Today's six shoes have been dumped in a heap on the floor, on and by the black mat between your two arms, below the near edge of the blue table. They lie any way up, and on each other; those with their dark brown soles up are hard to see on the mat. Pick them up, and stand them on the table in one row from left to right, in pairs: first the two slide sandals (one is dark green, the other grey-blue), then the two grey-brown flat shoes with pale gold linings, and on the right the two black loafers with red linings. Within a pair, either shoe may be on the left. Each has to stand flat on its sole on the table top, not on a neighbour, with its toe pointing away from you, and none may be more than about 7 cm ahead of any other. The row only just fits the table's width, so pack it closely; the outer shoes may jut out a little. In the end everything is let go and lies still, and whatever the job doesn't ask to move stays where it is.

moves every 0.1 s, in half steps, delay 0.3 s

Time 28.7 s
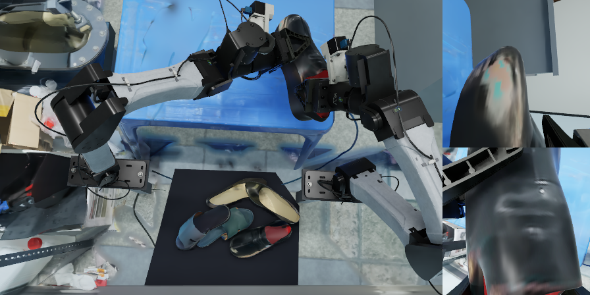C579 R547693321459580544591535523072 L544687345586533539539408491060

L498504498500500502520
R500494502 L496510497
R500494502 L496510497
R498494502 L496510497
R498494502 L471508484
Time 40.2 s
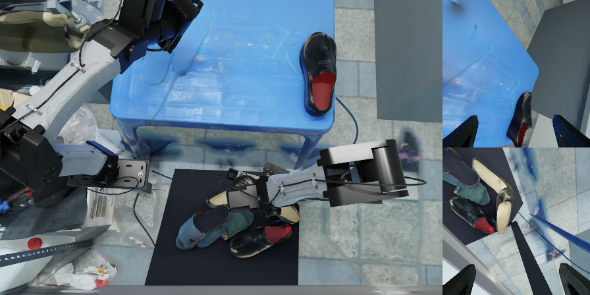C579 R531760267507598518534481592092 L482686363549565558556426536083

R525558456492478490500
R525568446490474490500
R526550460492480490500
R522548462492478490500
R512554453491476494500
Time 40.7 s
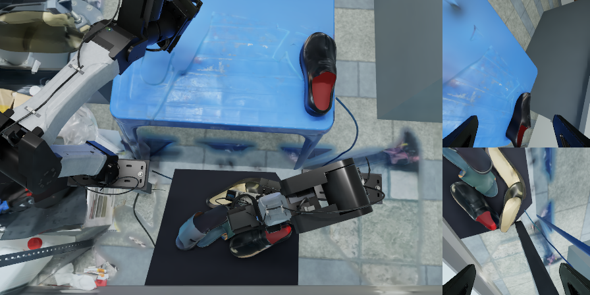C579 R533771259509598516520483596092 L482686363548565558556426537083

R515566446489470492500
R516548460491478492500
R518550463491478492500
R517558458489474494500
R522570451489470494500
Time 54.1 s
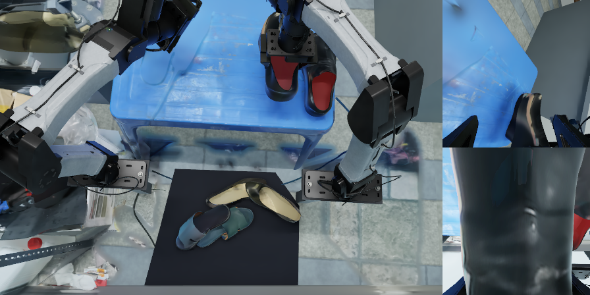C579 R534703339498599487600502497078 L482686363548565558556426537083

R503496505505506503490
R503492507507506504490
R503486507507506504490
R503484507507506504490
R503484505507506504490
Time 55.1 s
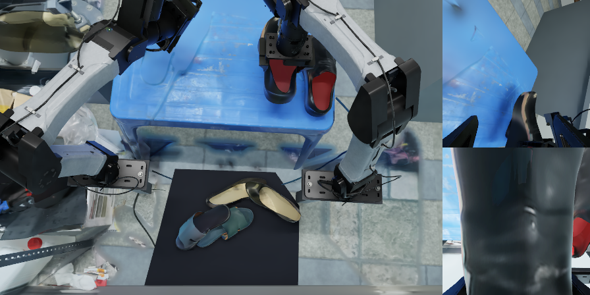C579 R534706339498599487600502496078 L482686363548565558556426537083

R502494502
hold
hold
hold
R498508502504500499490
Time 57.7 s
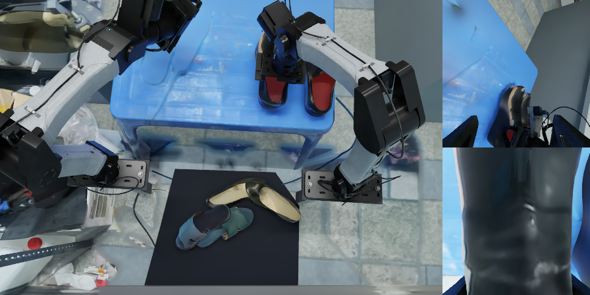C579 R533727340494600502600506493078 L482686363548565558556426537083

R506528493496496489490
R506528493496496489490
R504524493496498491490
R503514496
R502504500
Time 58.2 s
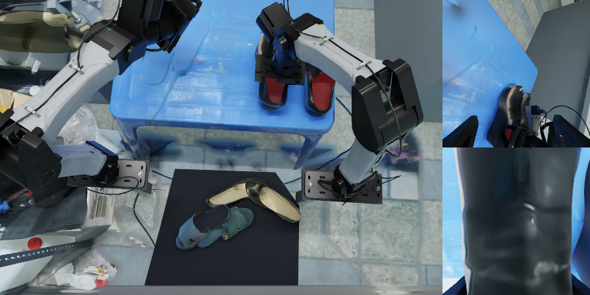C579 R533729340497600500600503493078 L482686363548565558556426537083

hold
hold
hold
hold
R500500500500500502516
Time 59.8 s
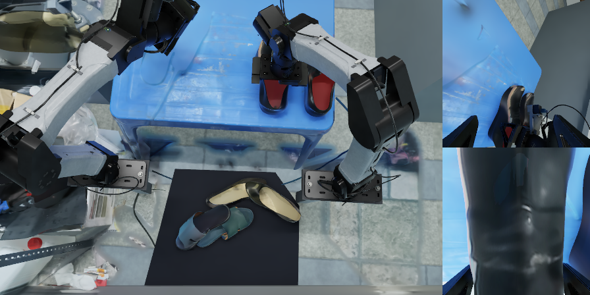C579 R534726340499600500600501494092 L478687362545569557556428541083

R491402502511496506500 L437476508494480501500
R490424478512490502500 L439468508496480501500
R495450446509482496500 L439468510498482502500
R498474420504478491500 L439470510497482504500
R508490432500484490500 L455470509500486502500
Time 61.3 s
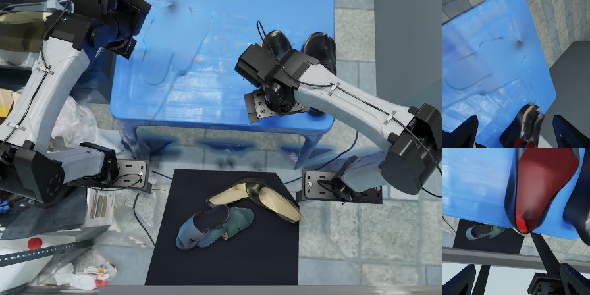C579 R530715311507599507597492523092 L453688360526581552548442566083

R501556437500488490500 L494480509506500501500
R504546452500492492500 L495486505
R505550456500492492500 L497494504
R505560454500490490500 L500500502
R507574444499488485500 L500502502
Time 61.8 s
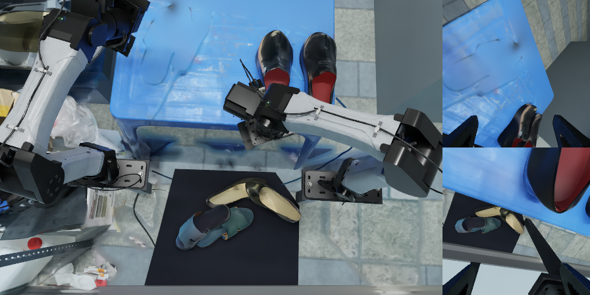C579 R528723300510599509594488533092 L453685361527580554548440564083

R513562456499492485500 L500504502
R516562460498494487500 L500504502
R514566460498492489500 L500506502498500502500
R516578450498488487500 L500506502
R521562459498492487500 L500506502
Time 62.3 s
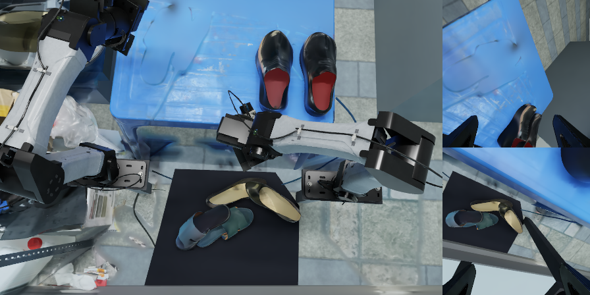C579 R526734292511599510590485541092 L453685361526580554548440564083

R524562462498492487500 L499508504
R522568464498492491500 L499510504
R527580457498488489500 L499510504
R531558466497492487500 L501510504
R533558468497492487500 L501512504496498501500
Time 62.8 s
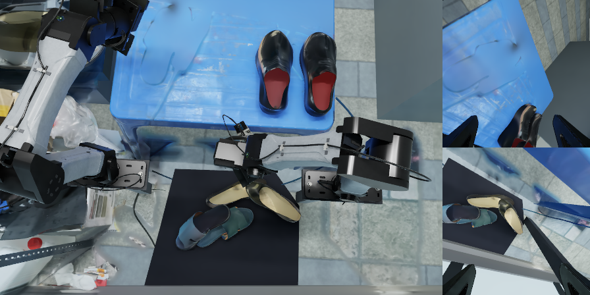C579 R525748284512599511586484549092 L453685361526580554549440564083

R527568469498492491500 L501512504
R534582462498488489500 L502510502
R540560471497492487500 L502504500
R540558473496492489500 L502504500
R535566470497492493500 L502504500
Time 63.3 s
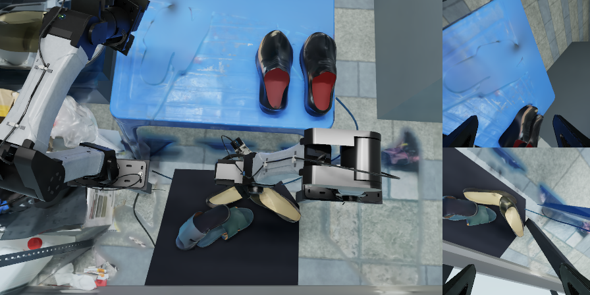C579 R526762278514598513581482556092 L453686362525581553549442565083

R544580464496488489500 L502504500
R546556473497492487500 L502504500
R546556475496494489500 L502504500
R540564473495492493500
R551578470494488491500
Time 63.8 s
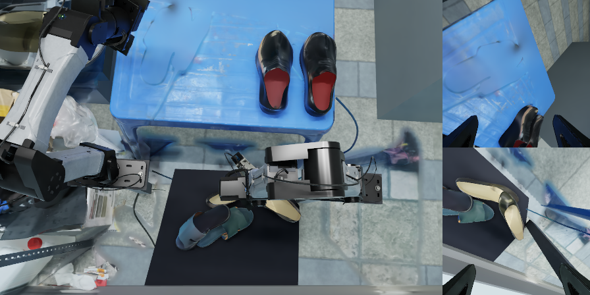C579 R530775273515598514575480563092 L452686362525581553549442565083

R553554478494492489500
R553552480496492491500
R546560477495490495500
R558576475496488491500
R558552483496492489500
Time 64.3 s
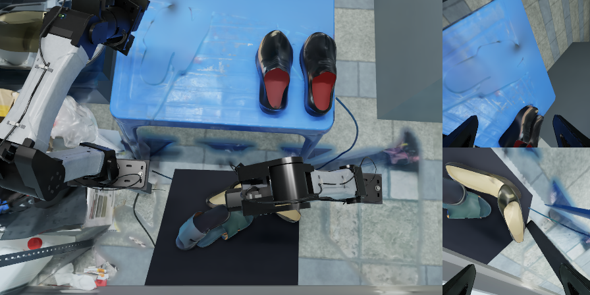C579 R532787268511598513571483568092 L452686362525581553549442565083

R552552486495494493500
R544558482494492499500
R563572482495488495500
R556550487496492491500
R547552489495492497500
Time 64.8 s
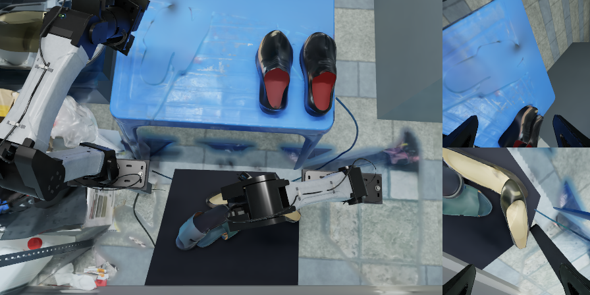C579 R538801265508599513566485574092 L452686362525581553548442565083

R537560487493490503500
R553572488494486501500
R558572495495488497500
R544566497494492499500
R531558498494494499500
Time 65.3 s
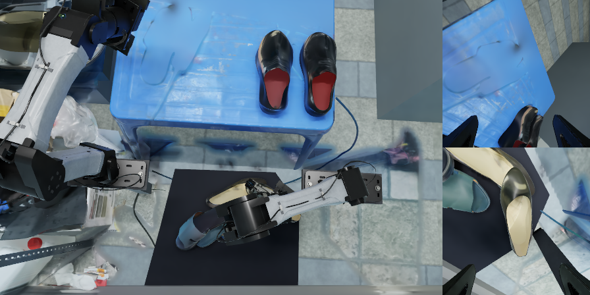C579 R546814263504599511559489580092 L453686362525581553548442565083

R523542497496496497500
R519534498497496495500
R515530497
R515526499
R516522499
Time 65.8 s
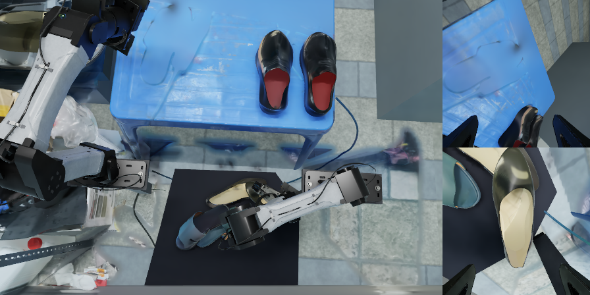C579 R550825263502599510556491582092 L453686362525581553548442565083

R515520499
R513520498
R514520501
R516520501
R516514501497498495500
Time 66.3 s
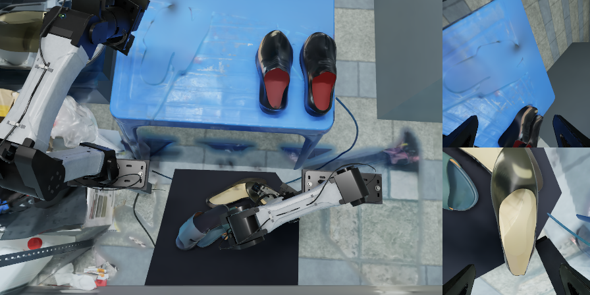C579 R550830263501599510556491582092 L453686362525581553548442565083

R516506501
R514502501
R515502499
R515502499
R514502501
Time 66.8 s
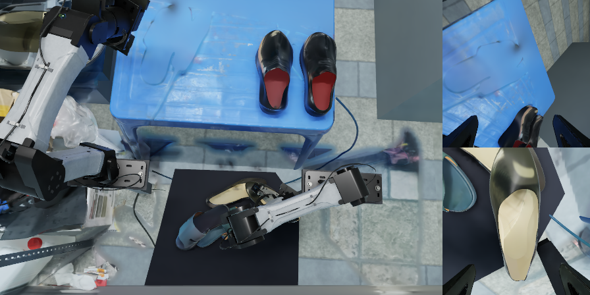C579 R551832263502600509556491582092 L453686362525581553548442565083

R512502500
R508500500
R504500499
hold
hold
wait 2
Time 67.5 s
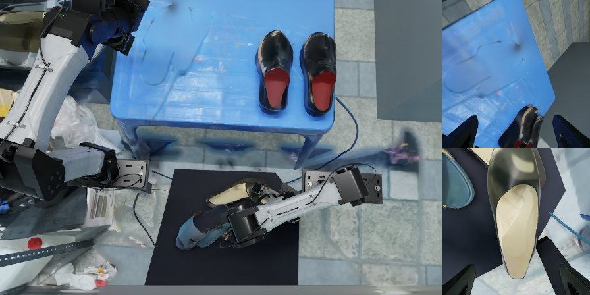C579 R552833263503600508555491583092 L452686362525581553548442566083

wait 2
R501516504500500502500
R501534506499500506500
R497550505500500508500
R493554505500500508500
R487556503501500506500
R485556505
R487538503
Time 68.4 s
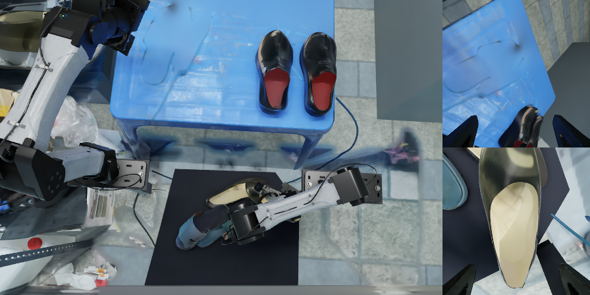C579 R553840263501600507556493583092 L452686362525581553548442566083

R491532504
R495530505
R494530507
R494524507
R495520505
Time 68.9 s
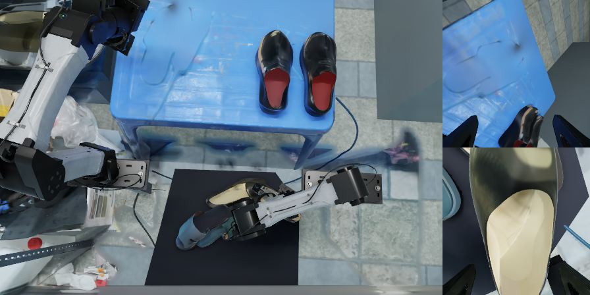C579 R552849263498600506556495583092 L452686362525581553548442566083

R493520505
R493518505
R493518505
R493518505
R493512505
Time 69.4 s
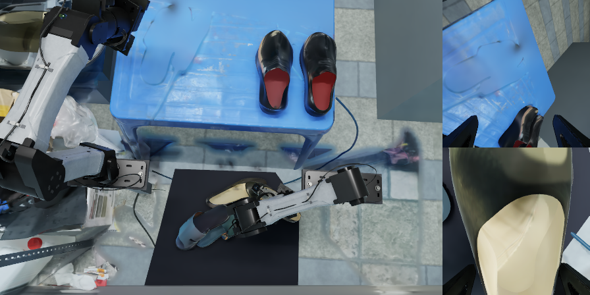C579 R552853264499600507556495583092 L452686362525581553548442566083

R495506503
R495502503
R495502503
R495502503
R495502503502500502460
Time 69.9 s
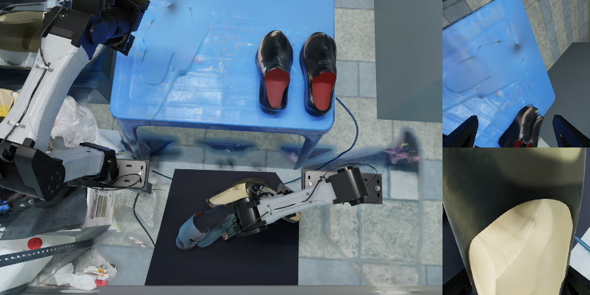C579 R552855264499600506556495583092 L452686362525581553548442566083

R495502503502500502460
R497502504502500500460
R497500504502500500460
R495500503502500502460
R495500503502500502460
hold
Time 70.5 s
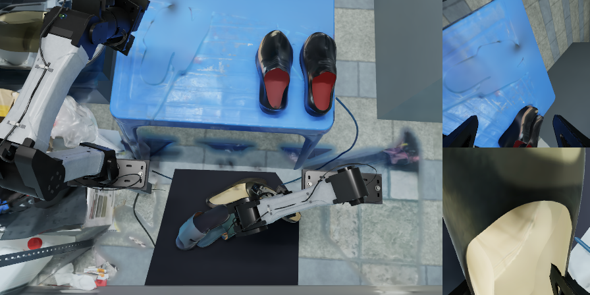C579 R552856264499600507556495583069 L452686362525581553548442566083

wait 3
R494462501
R488424498
R490390498
R485380493
R473376492500506498490
R470374496506512493490
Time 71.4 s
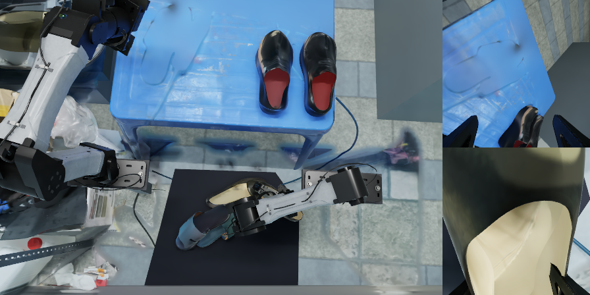C579 R552847266500600509556493583069 L452686362525581553548442566083

R452370494507518493490
R438368492507522495490
R436366493504524499490
R438366494504524501490
R445366497504522503490
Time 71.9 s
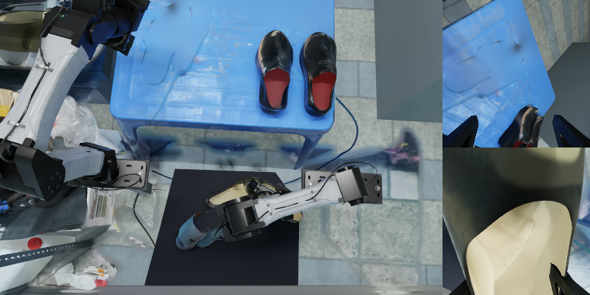C579 R545822265506599514559485580069 L452686362525581553548442566083

R447368499504522503490
R447368501503522507490
R444368503504522509490
R438368504502522511490
R432370505501522515490
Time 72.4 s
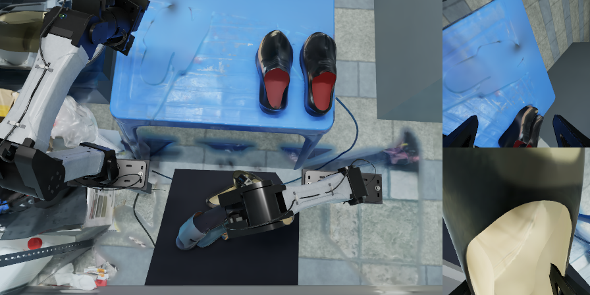C579 R533795265511598518567480571069 L452686362525581553548442566083

R433372507501520516490
R431370508501520516490
R439368518501520515490
R442368523501522516490
R445368532499522516490
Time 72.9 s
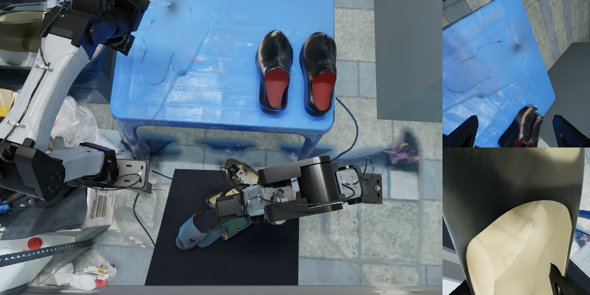C579 R525768268513597520575477562069 L452686362525581553548442566083

R447370538499522516490
R448372553498522518490
R449374561498520518490
R454378576498520518490
R457382583498520518490
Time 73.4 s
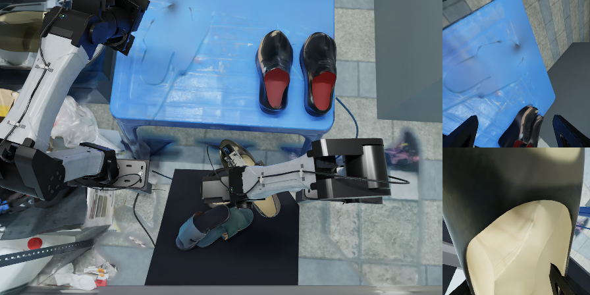C579 R518743277515597520584477550069 L452686362525581553548442566083

R462390594498520518490
R466394599498518518490
R470400606498518518490
R474408607497518516490
R479430594493516513490
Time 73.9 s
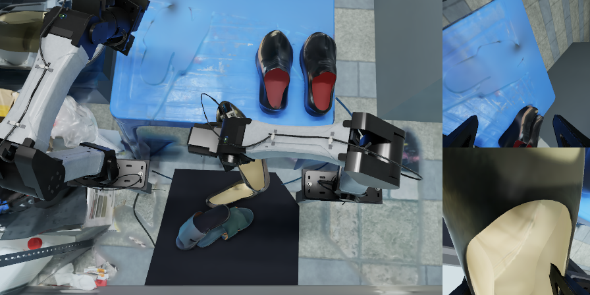C579 R512719299513598516593482531069 L452686362525581553548442566083

R482450580492512511490
R483458566492510511490
R481468541492506511490
R481470543491508513490
R483470552489510512490
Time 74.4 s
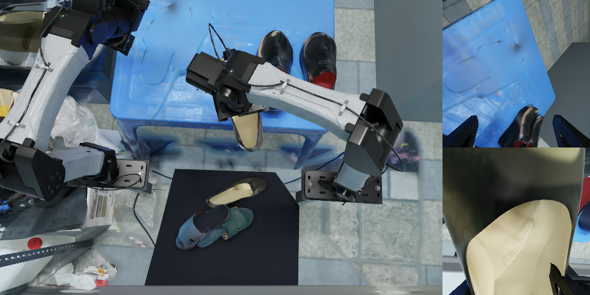C579 R510708319512598515597486519069 L452686362525581553548442566083

R484468568491514513490
R484474550493510513490
R482480547493512513490
R483486545489512514490
R483490552489514514490
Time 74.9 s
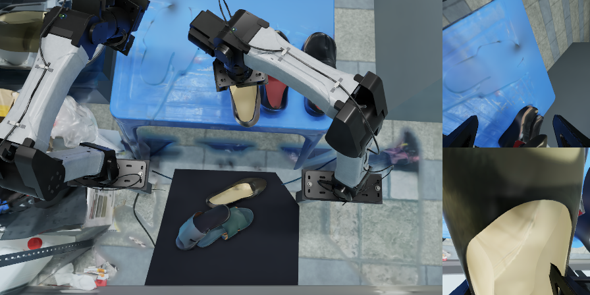C579 R510704333511599511599488509069 L452686362525581553548442566083

R487492544491512513490
R483490523493508513490
R479494512493506513490
R480498508493506513490
R482502511492506511490
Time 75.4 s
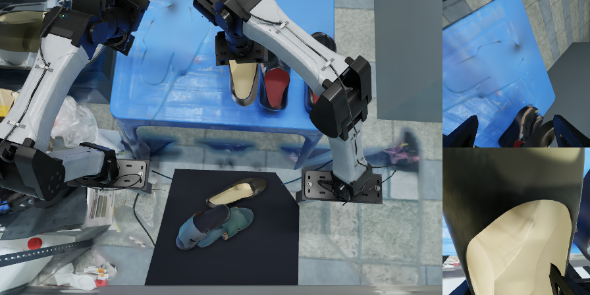C579 R510703345509599507600491500069 L452686362525581553548442566083

R484504509492506511490
R482502507494506511490
R483498505494506511490
R482498507496506511490
R483498505496506511490
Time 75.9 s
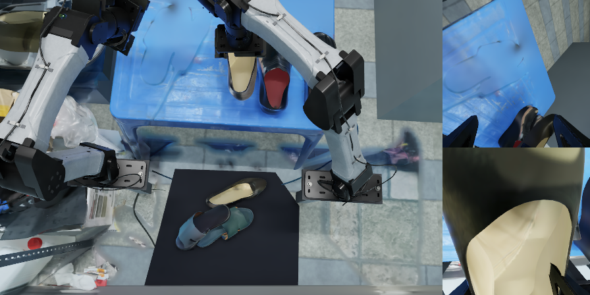C579 R510706348509600504600491497069 L452686362525581553548442566083

R484496501496506511490
R482492496496504509490
R483490494496504509490
R481488494496504509490
R483490492496504509490
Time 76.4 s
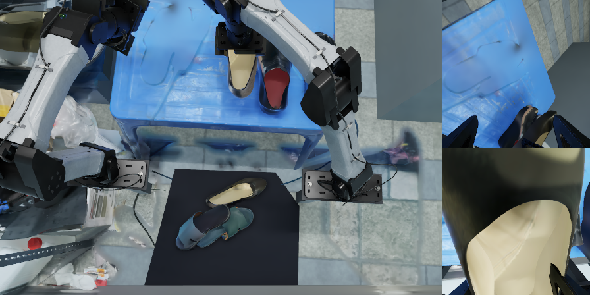C579 R510707350509600503600492496069 L452686362525581553548442566083

R483490492496504509490
R485492493498502510490
R491494494499502506490
R495496493
R499496496
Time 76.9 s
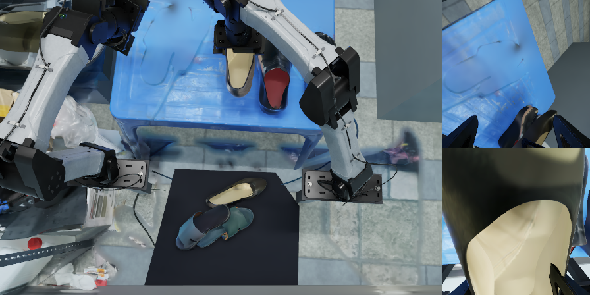C579 R508707350506600502600494495069 L452686362525581553548442566083

R498496498
R498496500
R500496498
R500496500
R500496500
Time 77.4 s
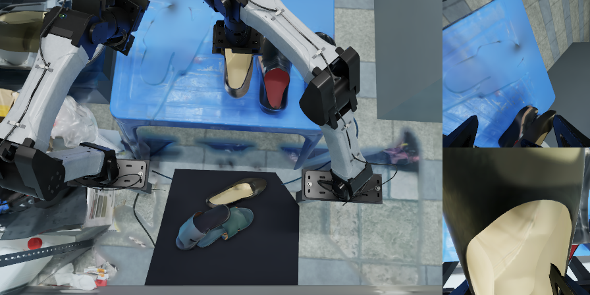C579 R508706349505600501600495494069 L452686362525581553548442566083

R500496500
R500496500
R500496500
R500496500
R500496500
R502496500
R502496500
R502496500
R502496500
R500496500
R500510500496500497490
R500524500491500492490
R498544502486500489490
R495572503481500484490
R496598501479498482490
R498606500479498483490
R498600500484500489490
R500596498487500491490
R504584491488498489490
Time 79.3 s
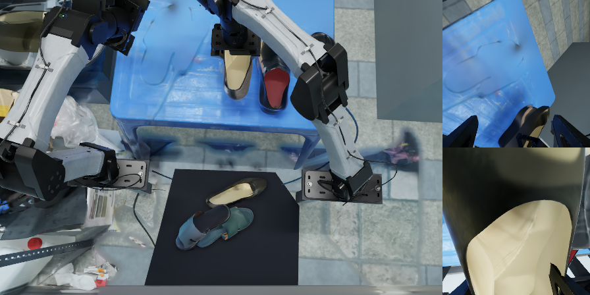C579 R508714349512599493599488495069 L452686362525581553548442566083

R509582487486498489490
R508580489487498491490
R508578489487500491490
R509574486488500489490
R509564486487498491490
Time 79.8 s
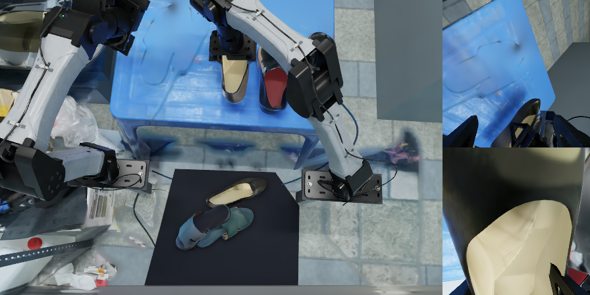C579 R506723351512599493599488495069 L452686362525581553548442566083

R511562486487498491490
R511562486487498491490
R509564486489500492490
R509564486487500491490
R511564484487498491490
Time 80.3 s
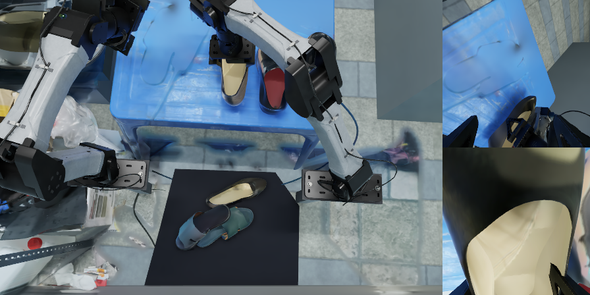C579 R506728351512599493599488495069 L452686362525581553548442566083

R511558486487498491490
R511552484487498491490
R511548484489500492490
R509546484489500492490
R511544484489498492490
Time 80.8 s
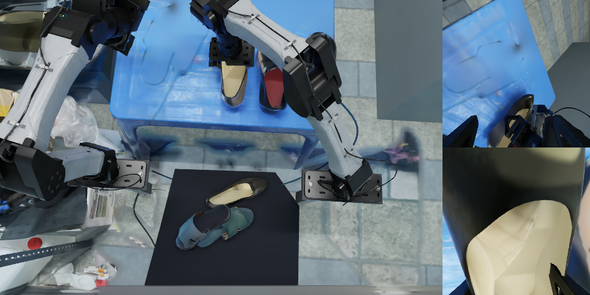C579 R506731351512599493599487495069 L452686362525581553548442566083

R511542486489498492490
R509538487491500494490
R506526491493500494490
R501510496
hold
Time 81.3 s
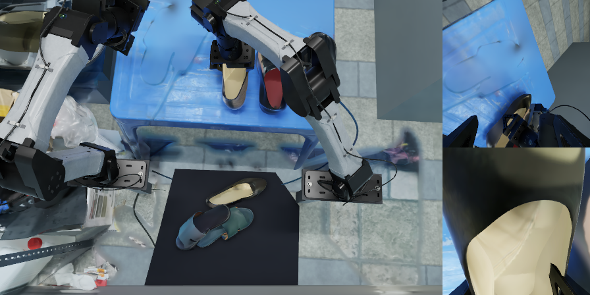C579 R508736349516598489599484495069 L452686362525581553548442566083

R495496503
R495494503
R495494503
R497494504
R497494504
R498496502
hold
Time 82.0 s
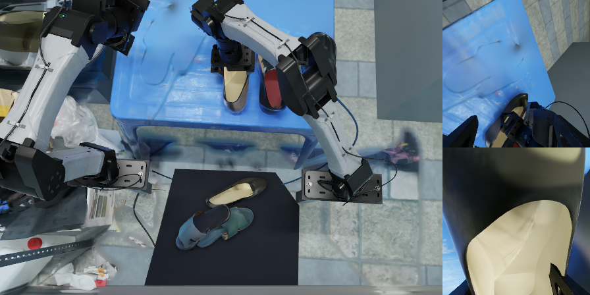C579 R508737349516598488598483495069 L452686362525581553548442566083

hold
hold
R500498500500500502524 L500500500500500500509
R500498500500500502524 L500500500500500500509
R500498500500500500520
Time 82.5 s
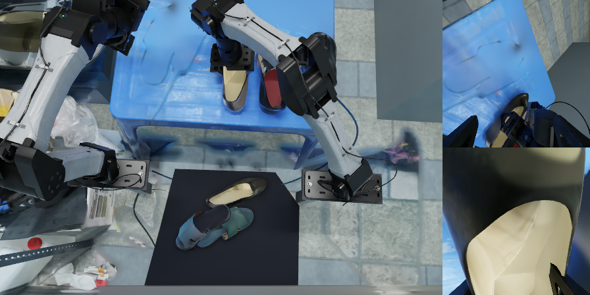C579 R508737349516598488599484495070 L452686362525581553548442566086

hold
hold
hold
R493480507504500503500 L510522482495506505500
R485458513505500505500 L518544463490512508500
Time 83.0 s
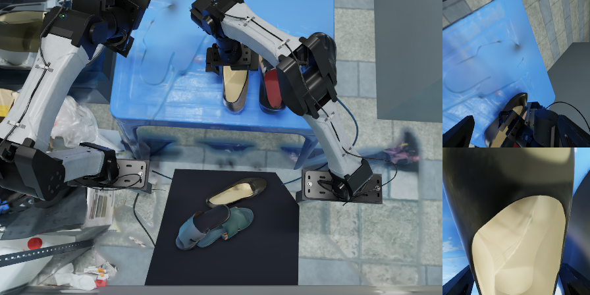C579 R507736349515598488599484495092 L452686362525581553548442566092

R478440520509500508500 L523564448487516512500
R480454518507500506500 L515548456492514511500
R490454510505502503500 L519534455500518512500
R499452506504504503500 L524530450503524515500
R501454506 L527530446503524515500
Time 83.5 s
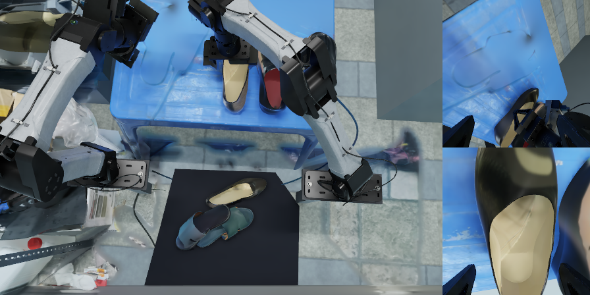C579 R505727352512599492599488495092 L456696355525586544555450567092

R513444507507510506500 L525534446505526515500
R525438507511516508500 L525536446505526517500
R542426506511520508500 L526540440503528517500
R538430506511518508500 L516526462503518513500
R548432506513520509500 L513526464505518513500
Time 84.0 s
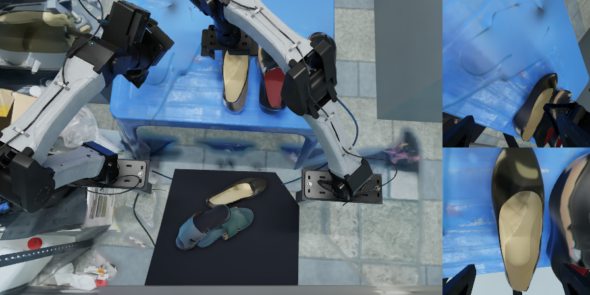C579 R505718352511599493599489494092 L463704344526588539569455557092

R562442498507520506500 L517530458505520513500
R573440501507522506500 L521540445503524515500
R558450504507520507500 L512528462504516511500
R563454503507518507500 L511532464503516513500
R567462499505518505500 L514536460503520513500
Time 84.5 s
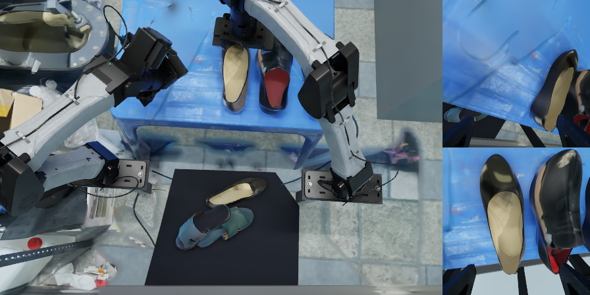C579 R514705353505600498598494483092 L469712333524591534581461544092

R582462500505520505500 L519548449501524516500
R565468501505514505500 L511538464501516515500
R565472501505514505500 L512540462501518515500
R569480504505514505500 L515544454503520515500
R576482505505516505500 L517550446503522515500
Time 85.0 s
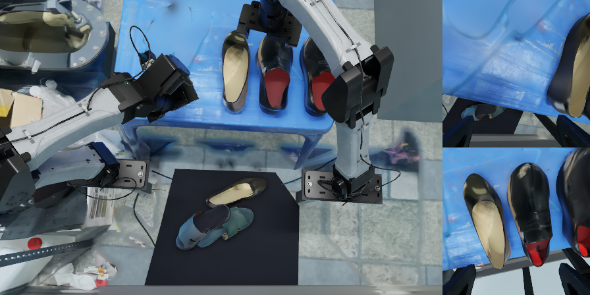C579 R528697355502600501596498471092 L473719323522593530590468530092

R576486505503516505500 L521550447503524515500
R569490504503516505500 L525548448503524515500
R555496501501512504500 L521540455503522513500
R533500499500508502500 L522542453504522511500
R515504495 L526546452506524511500
